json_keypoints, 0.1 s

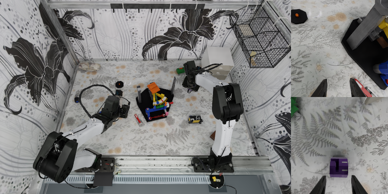R 470 -251 52, 38 -21 -90, -48 -88 1, 41. L 301 165 83, 65 -33 -69, -27 -94 21, 34. Camera -125 39 903, 52 1 -86, 0 -100 -1
{"right": {"points": [424.3, -225.0, 159.6, 484.8, -224.0, 51.6, 455.5, -277.5, 51.9]}, "left": {"points": [223.3, 204.4, 165.2, 293.7, 139.0, 88.3, 308.0, 190.1, 77.2]}}

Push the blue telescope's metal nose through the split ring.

{"right": {"points": [425.1, -225.2, 160.7, 486.3, -223.9, 53.0, 456.8, -277.7, 53.0]}, "left": {"points": [241.5, 259.0, 166.9, 286.1, 191.7, 73.1, 318.4, 243.4, 71.2]}}
